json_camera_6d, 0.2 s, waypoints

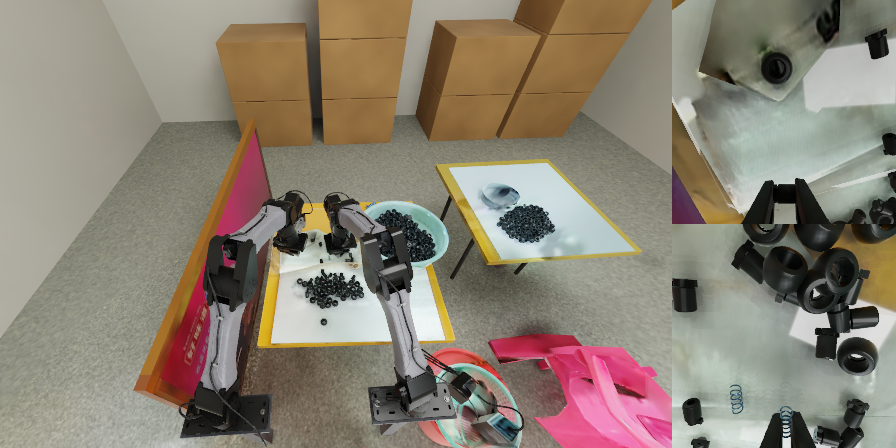R 10 108 988, -6 60 80, 98 -14 17, 7. L -141 101 966, 7 57 82, 97 14 -19, 15. Camera 831, 0 -68 -74
{"right": {"position": [0.010, 0.108, 0.988], "rotation": [-0.210, -0.789, 0.577, 0.976, -0.136, 0.169], "gripper": 0.007}, "left": {"position": [-0.141, 0.101, 0.966], "rotation": [0.226, -0.807, 0.545, 0.971, 0.144, -0.189], "gripper": 0.015}}

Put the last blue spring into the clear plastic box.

{"right": {"position": [0.013, 0.106, 0.989], "rotation": [-0.224, -0.793, 0.567, 0.974, -0.168, 0.150], "gripper": 0.002}, "left": {"position": [-0.144, 0.113, 0.986], "rotation": [0.206, -0.799, 0.565, 0.978, 0.148, -0.147], "gripper": 0.011}}
